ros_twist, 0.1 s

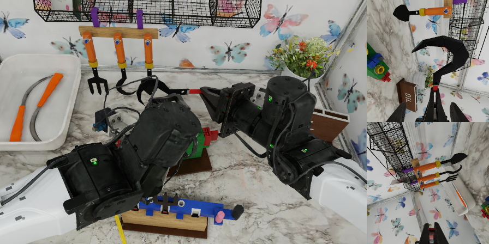R 386 -88 279, 76 61 -22, -34 9 -94, 8. L 321 -18 296, 90 -23 -37, 35 -12 93, 53. Camera 1 -4 698, 59 -7 -80, -3 -100 6

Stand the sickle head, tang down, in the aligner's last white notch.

right_twist: {linear: {x: -0.010, y: -0.001, z: 0.022}, angular: {x: 0.04, y: -0.06, z: 0.00}}
right_gripper: {position: 0.000}
left_twist: {linear: {x: 0.000, y: 0.000, z: 0.000}, angular: {x: 0.00, y: 0.00, z: 0.00}}
left_gripper: {position: 0.054}
